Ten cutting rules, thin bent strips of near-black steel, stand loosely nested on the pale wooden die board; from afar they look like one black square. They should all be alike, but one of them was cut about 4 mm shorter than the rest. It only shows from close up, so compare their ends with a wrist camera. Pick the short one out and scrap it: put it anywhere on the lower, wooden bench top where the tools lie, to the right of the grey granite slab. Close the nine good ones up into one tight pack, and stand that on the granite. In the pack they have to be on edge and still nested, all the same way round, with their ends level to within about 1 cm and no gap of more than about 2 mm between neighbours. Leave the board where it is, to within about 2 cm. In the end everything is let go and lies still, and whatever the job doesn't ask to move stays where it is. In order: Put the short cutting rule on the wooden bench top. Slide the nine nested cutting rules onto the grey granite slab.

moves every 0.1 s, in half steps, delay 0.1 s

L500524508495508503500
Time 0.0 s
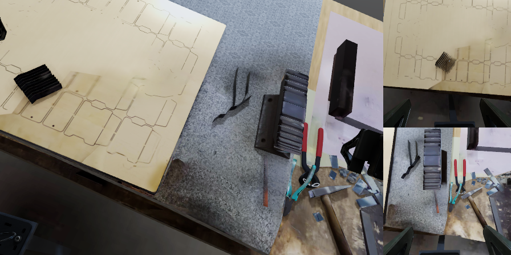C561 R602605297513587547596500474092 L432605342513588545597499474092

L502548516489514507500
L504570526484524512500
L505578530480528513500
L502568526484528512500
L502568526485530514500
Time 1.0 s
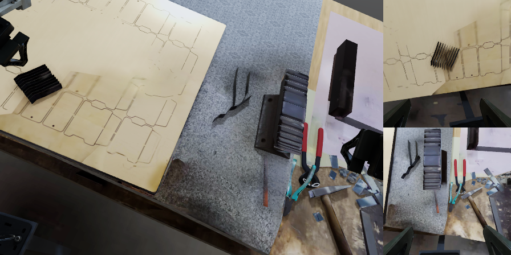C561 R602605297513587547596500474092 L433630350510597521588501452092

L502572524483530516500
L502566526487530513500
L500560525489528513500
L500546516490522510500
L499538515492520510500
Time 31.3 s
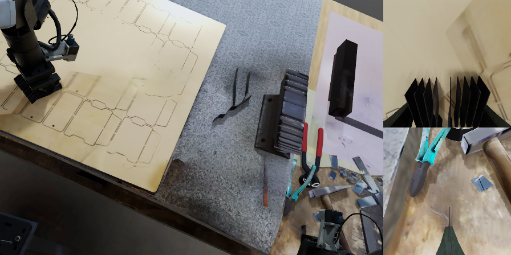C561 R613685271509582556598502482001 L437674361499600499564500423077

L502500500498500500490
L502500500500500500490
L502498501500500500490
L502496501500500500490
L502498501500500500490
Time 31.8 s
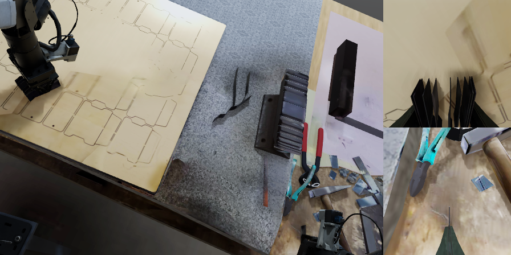C561 R613685271509582556598502482001 L437675361499600499564500423059

L500496502500500500490
L500496502500498500490
L501496504502498500490
L501496504502498500490
L501498504502500500490
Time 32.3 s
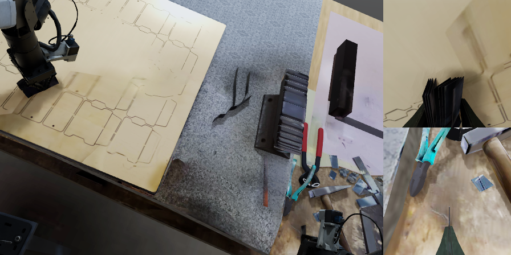C561 R613685271509582556598502482001 L437675361499600499564500423038

L501498504500500500490
L499498502500500500490
L499498504502500500490
L501498504502500500490
L500498502500500500490
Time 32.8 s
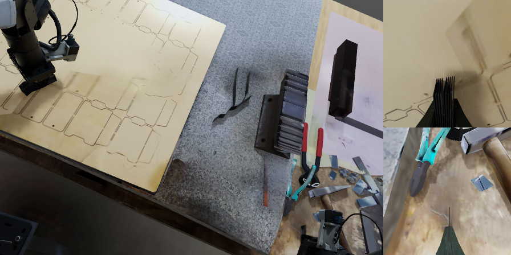C561 R613685271509582556598502482001 L437674361499600499564500423021

L500498502500500500491
L501498504502500500495
L500498502500500500495
L500498502500500500495
L500498502500500500505
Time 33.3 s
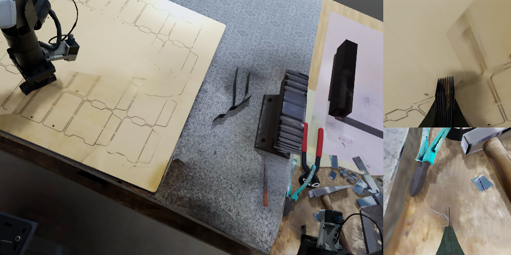C561 R613685271509582556598502482001 L437674361499600499564500423018

hold
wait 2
R500500500498500500540 L500478500
R500500500498500499540 L500456500
R500498502500500500525 L506442501
R499498502500498500505 L514434499506500499500
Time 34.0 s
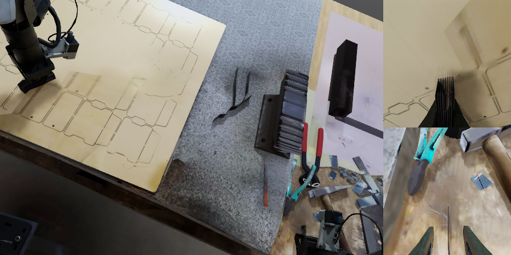C561 R613685270509583555598501482040 L437672361499600497564498423018

R499496504 L536446488508500498500
R499496504 L559454478510500498500
R499488502 L575464468510500498500
R500480502 L576474458508498498500
R507468504 L574486448504496499500
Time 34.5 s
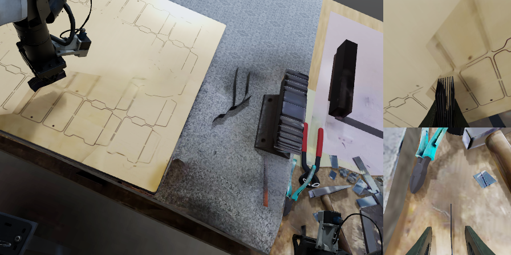C561 R612685270508584554598503482045 L445665359498600498563499422018

R516470507504500493500 L549492456502494500500
R523466509504500493500 L548494458502492500500
R520462508504500493500 L555492454504494499500
R521456510504498493500 L566490450504494499500
R523460509506498490500 L552490459504496499500
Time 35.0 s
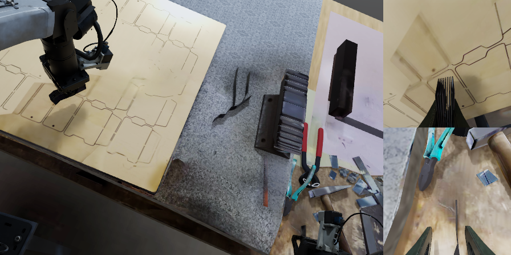C561 R610682269506584553598505482045 L460665350497600497563499422018

R523462509506498490500 L549492462504494499500
R518460508504500493500 L554492459504494499500
R521454510506500492500 L565492454503494497500
R523460511506500490500 L551492462503496497500
R523452509506500490500 L550494466503494497500
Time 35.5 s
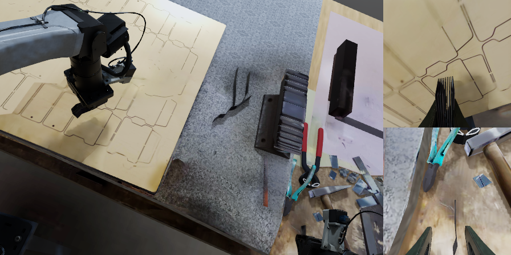C561 R611678269506584554598504482045 L474665342497600497562500422018

R518442508504500493500 L557494464503494497500
R523430511506500490500 L573494459503494497500
R525442513506500490500 L559494470503496497500
R521438512506500492500 L557498472503494497500
R516432509505500495500 L563502469502494500500
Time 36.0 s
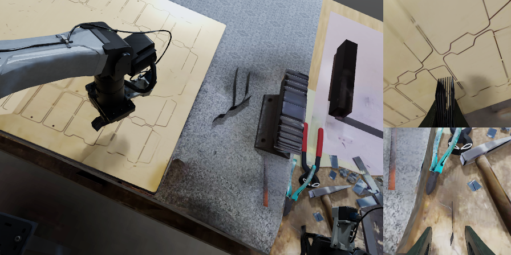C561 R611670269506584554598504482045 L486664335498600499562501422018

R519418512506500490500 L573502462
R522432513506500488500 L557502470
R519438512506500490500 L552502469
R514440507505502495500 L558502466
R514430509505502495500 L571502463
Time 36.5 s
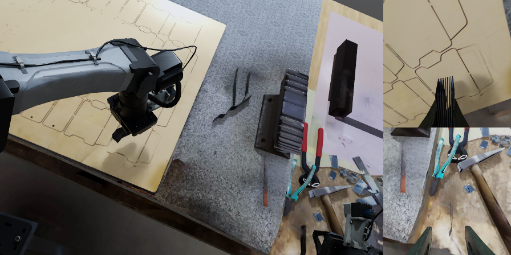C561 R612660269507584554598504482045 L499664329498600500563501422018

R515440511506500492500 L554502467
R515458511506500492500 L554502469
R510474508505502495500 L558502466
R510478508505500495500 L571502463
R510478506505502495500 L554504467
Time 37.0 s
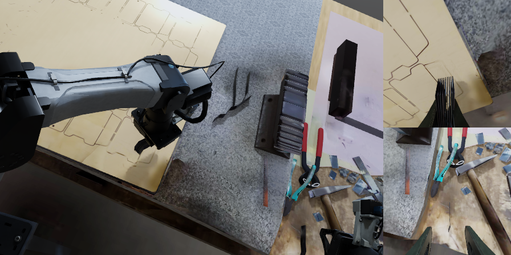C561 R613655270507584554598503482045 L512665322498600500563501423018

R510478506505502495500 L554504469
R508480506 L558502466
R503488505 L571504463
R501494504 L554504467
L556506467
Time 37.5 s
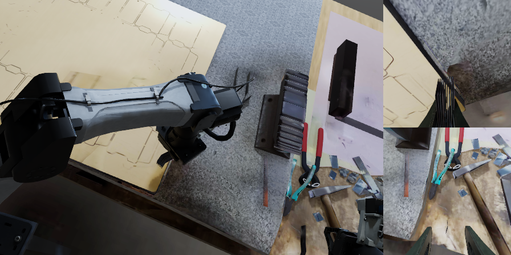C561 R614652270510583555598501481045 L526665314498600500563501423018

L560504466
L553504473
L541520474
L530530479
L518542490
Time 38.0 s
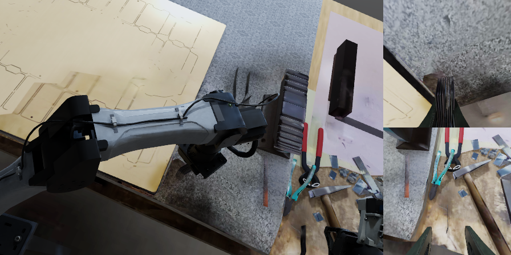C561 R614652271510582556598501481045 L536667308498600500564501423018

L509546494
L503538495
L492540492
L490540492497500507500
L490538492497500507500
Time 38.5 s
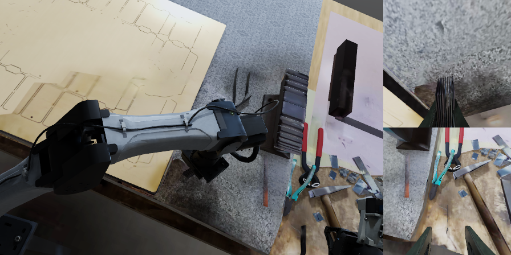C561 R614652271510582556598501481045 L539672308499600500565501424018

L490538492
L488540493
L488534493
L488534493
L488534493
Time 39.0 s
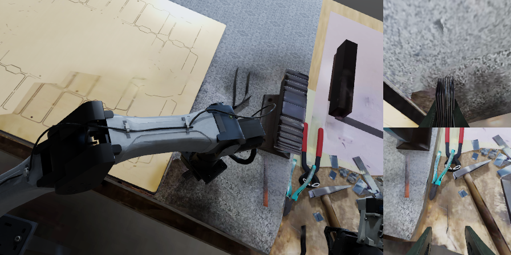C561 R614652271510582556598501481045 L539675308499600500565501424018

L488534493
L486528491
L490524492
L490522492
L490522492
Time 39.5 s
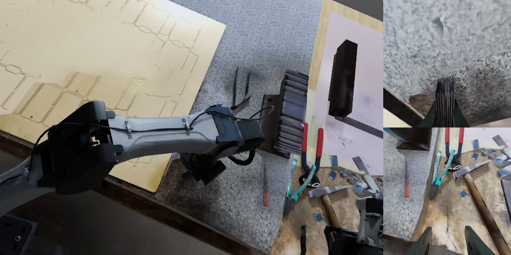C561 R614652271510582556598501481045 L539677308499600500565501424018

L490522492
L490516494
L495510495
L497506497
L497504497
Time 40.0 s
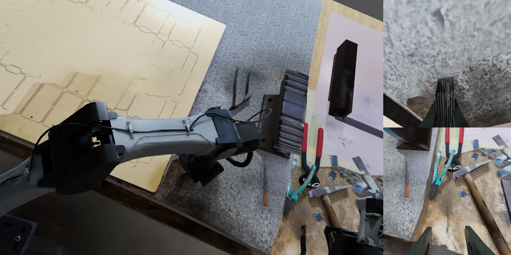C561 R614652271510582556598501481045 L538679308497600500565502424018

L497504497
L497504497500502500537
L497504497500502500537
L500500500500500500520
hold
L500498500
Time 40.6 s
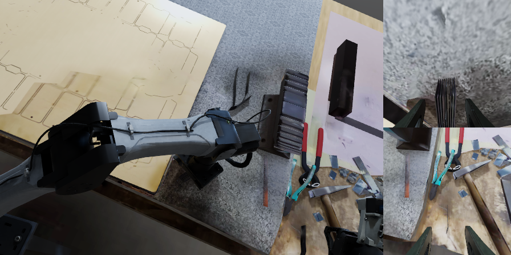C561 R614652271510582556598501481045 L537679308497600500565502424054

hold
L500484500
L500472500
L502460501
L509446504
L516440507502500491500
L516438507502500491500
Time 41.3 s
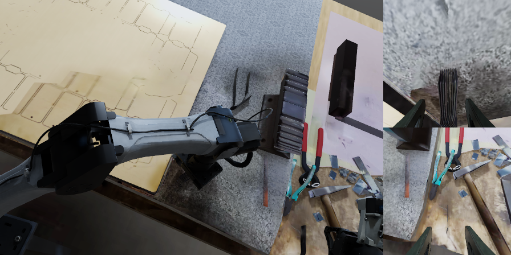C561 R614652271510582556598501481045 L536676307494600499565503424054

L507436504503500493500
L505434503502500491500
L481424496502500491500
L460406489504500489500
L445388484504500489500
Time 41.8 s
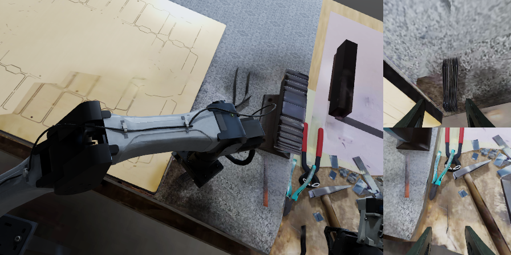C561 R614652271510582556598501481045 L533672306491600498565505424054

L445380484505500485500
L467408491505500487500
L485440497504500489500
L496466501503500493500
L494472501
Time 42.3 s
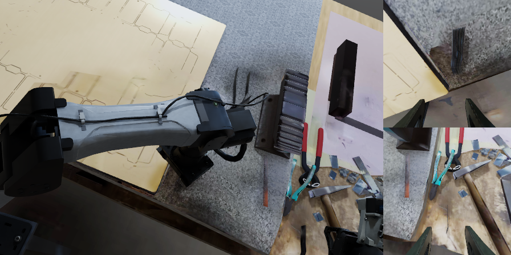C561 R614652271510582556598501481045 L525659304495600500565503424054

L499468502
L499470502501500494500
L500470502501500494500
L499472502
L501480504
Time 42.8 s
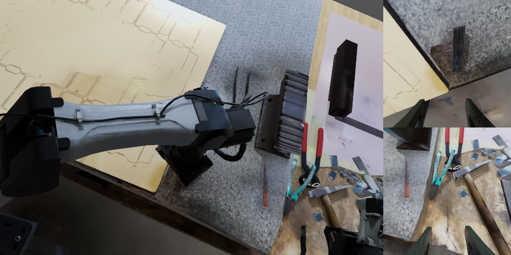C561 R614652271510582556598501481045 L525658303495600500565503424054

L503488503
L505494503
L505496503
L505496503
hold
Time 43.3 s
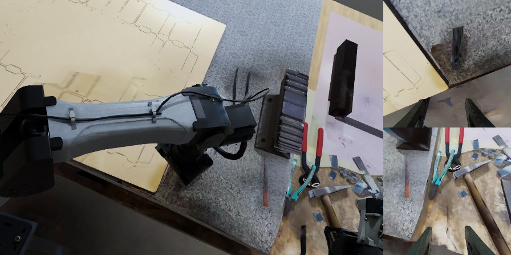C561 R614652271510582556598501481045 L525655303497600500565502424054

hold
hold
hold
hold
hold
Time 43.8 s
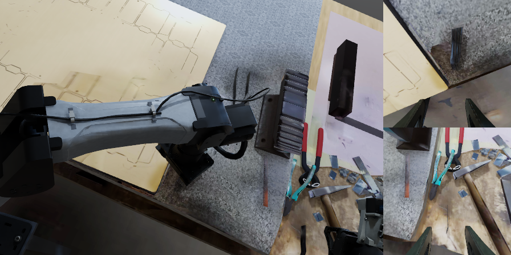C561 R614652271510582556598501481045 L525655303498600500565502424054

hold
hold
hold
hold
hold
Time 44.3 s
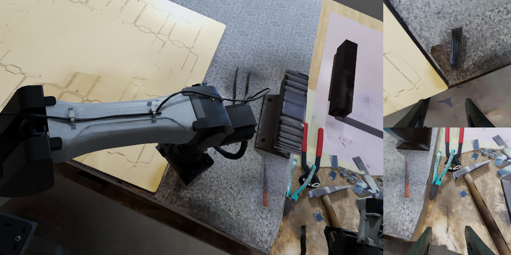C561 R614652271510582556598501481045 L525655303498600500564502424054

hold
hold
hold
hold
hold
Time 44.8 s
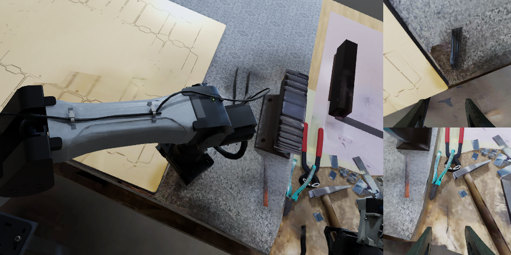C561 R614652271510582556598501481045 L525655303498600500564502424054

done
